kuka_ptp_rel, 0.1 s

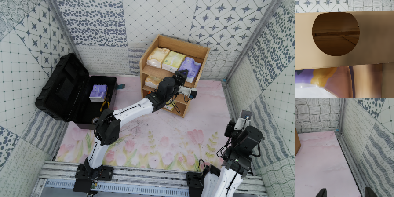R joints -32 29 45 -35 -9 -13, 218 -403 294, 87 -36 -34, -32 -93 17, 45. L joints -50 121 107 11 -13 92, 453 -160 328, 80 -59 -6, -4 5 -100, 81. Camera -138 0 959, 57 4 -82, 7 -100 0

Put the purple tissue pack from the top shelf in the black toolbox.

R: GRIP(44.8)
L: PTP_REL {A1 -0.28, A2 -1.01, A3 -1.13, A4 0.56, A5 -0.40, A6 0.01}
L: GRIP(80.5)
